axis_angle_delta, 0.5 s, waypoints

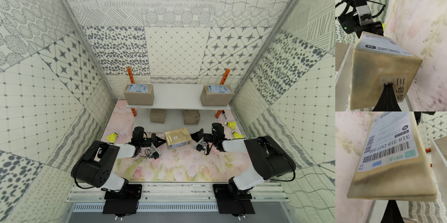R 304 -98 97, 26 92 -30, 41 18 89, 0. L 264 78 101, 17 -94 -28, -30 22 -93, 0. Camera -36 57 783, 63 0 -77, 0 -100 0

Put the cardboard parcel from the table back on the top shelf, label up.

right position: -1.2 1.2 7.8; rotation: 0.82 0.09 0.56 18.7; gripper: 0.1
left position: 3.5 0.6 8.1; rotation: -0.90 -0.21 -0.39 15.5; gripper: 0.0
